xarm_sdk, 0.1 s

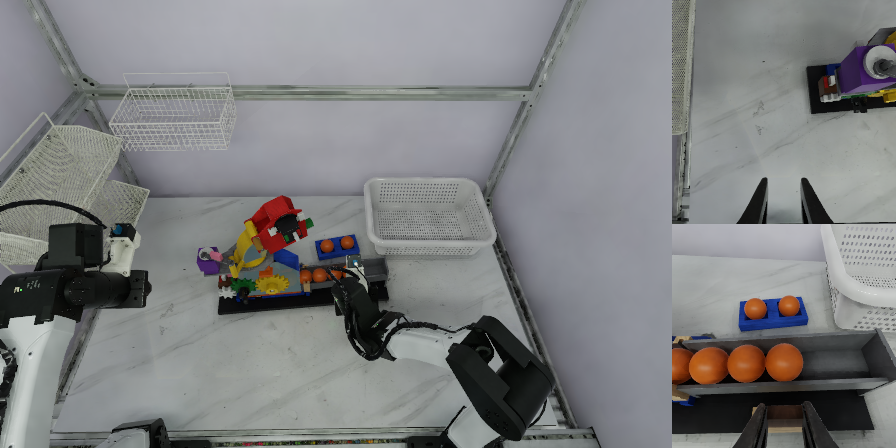R 359 -101 99, 86 6 -50, 8 -100 3, 25. L 249 324 267, 52 -1 -85, 0 -100 1, 21. Camera -120 -41 891, 65 -2 -76, -2 -100 1
right.set_servo_cartesian([358.5, -100.6, 99.4, 176.2, -59.7, 8.1])
right.set_gripper_position(226)
left.set_servo_cartesian([249.0, 323.8, 267.3, 179.6, -31.3, 0.1])
left.set_gripper_position(195)

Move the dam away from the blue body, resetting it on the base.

right.set_servo_cartesian([357.5, -100.8, 98.0, 176.0, -60.2, 8.3])
right.set_gripper_position(385)
left.set_servo_cartesian([249.0, 323.8, 267.2, 179.6, -31.3, 0.1])
left.set_gripper_position(190)
